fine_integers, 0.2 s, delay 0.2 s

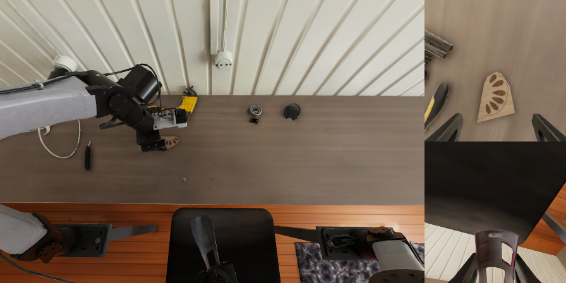R -90 -8 -65, 3 2 -100, -33 94 1, 39. L 295 166 53, 6 -24 -97, -97 -23 0, 80. Camera 57 1 551, 41 1 -91, 1 -100 0
-9041,-812,-6483,-5252,30645,181,3935,29499,16553,5262,23343,-18475,2868,7999

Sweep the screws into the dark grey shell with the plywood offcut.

-9035,-834,-6466,-5229,30651,161,0,29711,16481,2434,23340,-18488,2824,7960
